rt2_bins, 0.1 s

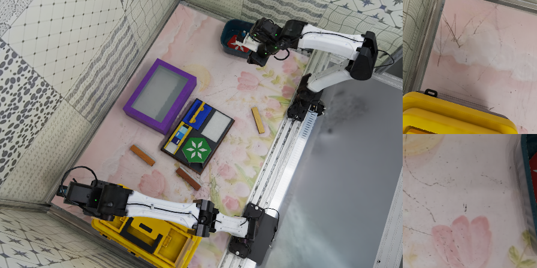R 271 -296 165, 42 0 -91, -1 -100 0, 18. L 498 445 255, 48 11 -87, 26 -97 2, 42. Camera 158 376 1189, 14 -28 -95, -89 -45 0

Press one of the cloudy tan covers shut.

0 128 128 128 128 128 128 207 118 128 123 124 139 129 130
